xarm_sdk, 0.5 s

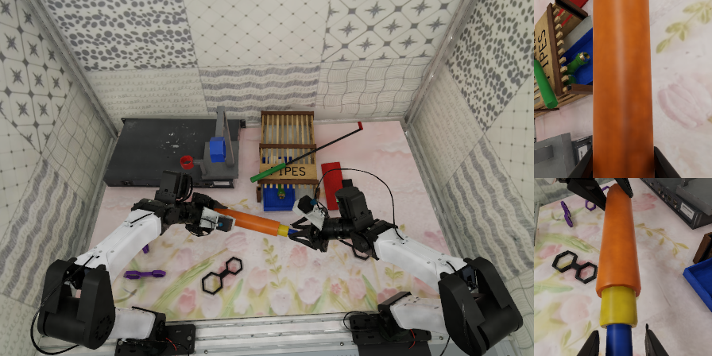R 233 -74 124, 21 85 -48, 92 -33 -18, 37. L 298 129 120, 30 -63 -72, -78 28 -56, 42. Camera -138 5 928, 57 -1 -82, -5 -100 -2
right.set_servo_cartesian([233.2, -73.8, 123.9, -159.4, -58.9, 52.3])
right.set_gripper_position(343)
left.set_servo_cartesian([297.6, 129.0, 120.1, -141.8, -24.0, -127.5])
left.set_gripper_position(395)

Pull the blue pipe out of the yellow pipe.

right.set_servo_cartesian([216.6, -91.1, 120.9, -157.4, -58.1, 53.2])
right.set_gripper_position(0)
left.set_servo_cartesian([297.2, 129.1, 119.5, -142.0, -24.0, -127.4])
left.set_gripper_position(0)
